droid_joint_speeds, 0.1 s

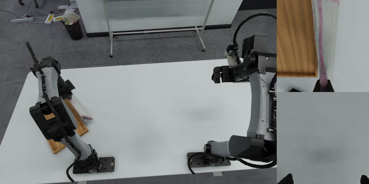R joints -13 76 98 -84 -5 -11, 273 -328 318, 47 -2 -88, -2 -100 1, 93. L joints 22 101 92 -79 0 -16, 306 403 166, 3 1 -100, 62 -78 1, 9. Camera -150 46 891, 54 0 -84, -5 -100 -3

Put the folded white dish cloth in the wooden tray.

[0.00, 0.00, 0.00, 0.00, 0.00, 0.00, 0.00, 0.34, 0.18, 0.05, 0.17, -0.03, 0.35, 1.00]
